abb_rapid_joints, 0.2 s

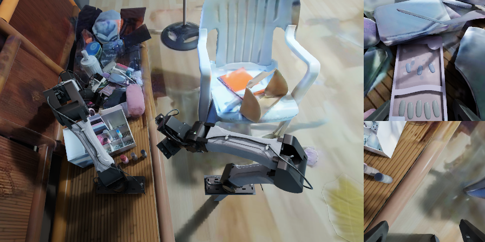R joints 64 66 48 -41 11 16, 151 18 141, 38 36 -85, 70 -71 1, 91. L joints 32 135 98 -33 40 61, 483 401 15, 53 -41 -74, -61 -80 1, 77. Camera -170 -28 856, 50 0 -87, 0 -100 0
T_ROB_R: MoveAbsJ [63.8,66.4,48.5,-41.2,11.1,16.3], vmax, fine, tool0;
T_ROB_R: g_MoveTo 91.5;
T_ROB_L: MoveAbsJ [31.5,135.2,97.6,-33.2,39.8,61.3], vmax, fine, tool0;
T_ROB_L: g_MoveTo 76.9;

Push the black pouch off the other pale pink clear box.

T_ROB_R: g_MoveTo 91.7;
T_ROB_L: MoveAbsJ [32.0,132.7,95.8,-32.8,41.4,61.2], vmax, fine, tool0;
T_ROB_L: g_MoveTo 78.1;
